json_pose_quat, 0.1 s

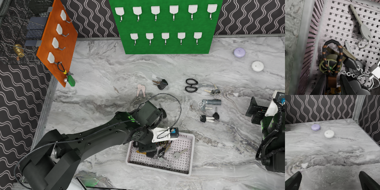R 364 -343 88, 93 -16 -33, -18 -98 -4, 90. L 217 58 30, 3 -32 -95, -99 -12 1, 23. Camera -3 -1 868, 44 13 -89, 7 -99 -11
{"right": {"position": [0.364, -0.343, 0.088], "rotation": [0.038, 0.812, -0.086, 0.576], "gripper": 0.090}, "left": {"position": [0.217, 0.058, 0.030], "rotation": [0.113, 0.737, -0.655, 0.119], "gripper": 0.023}}

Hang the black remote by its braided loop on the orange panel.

{"left": {"position": [0.218, 0.058, 0.030], "rotation": [0.111, 0.737, -0.656, 0.122], "gripper": 0.016}}
